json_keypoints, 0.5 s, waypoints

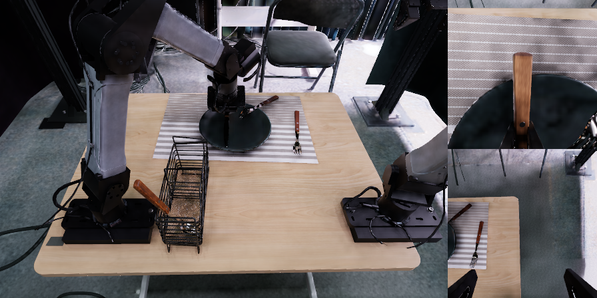R 278 -357 323, 49 0 -87, -1 -100 -1, 95. L 332 50 44, 41 -3 -91, -2 -100 3, 13. Camera -297 68 562, 67 -1 -74, -1 -100 1
{"right": {"points": [218.6, -357.6, 427.4, 278.4, -299.8, 323.7, 277.1, -414.4, 322.4]}, "left": {"points": [282.7, 54.1, 153.8, 331.3, 33.5, 44.7, 332.0, 66.7, 43.8]}}

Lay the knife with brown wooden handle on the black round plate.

{"right": {"points": [218.5, -357.6, 427.4, 278.3, -299.8, 323.7, 277.0, -414.3, 322.4]}, "left": {"points": [287.5, 56.6, 144.7, 336.3, 45.6, 35.1, 336.6, 65.6, 35.1]}}
